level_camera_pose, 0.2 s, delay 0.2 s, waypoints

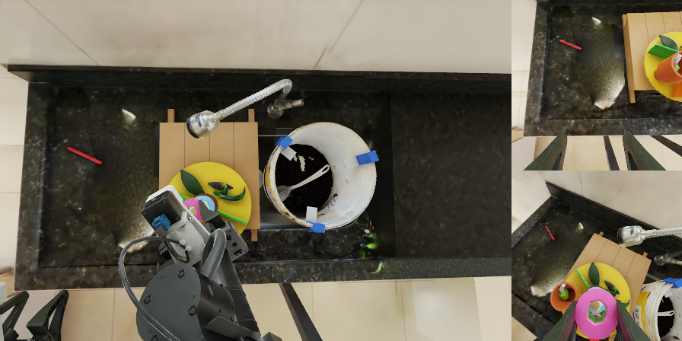R -73 384 -35, -36 70 61, 86 -1 51, 39. L -318 430 -173, 0 82 57, 100 0 0, 60. Camera 692, 6 99 8, 100 -6 0
R482596241464570561586499551039 L421607207500582557600500500060

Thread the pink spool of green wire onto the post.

R482597241464570561586499551000 L421607207500582557600500499060
